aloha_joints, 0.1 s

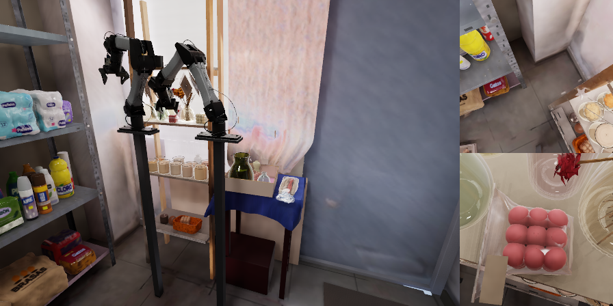R joints 70 118 84 -28 31 45, 245 193 72, 63 19 -76, 29 -96 0, 85. L joints 67 53 65 -64 1 1, 95 448 248, 25 55 -80, 91 -41 0, 92. Camera -947 -620 260, 90 32 -31, 33 -94 0
[1.165, 0.934, 1.127, -1.115, 0.010, 0.012, 1.00, 1.228, 2.068, 1.458, -0.485, 0.550, 0.794, 0.92]

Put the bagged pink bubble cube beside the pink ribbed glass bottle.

[1.165, 0.934, 1.127, -1.115, 0.010, 0.012, 1.00, 1.275, 1.980, 1.356, -0.419, 0.627, 0.781, 0.98]
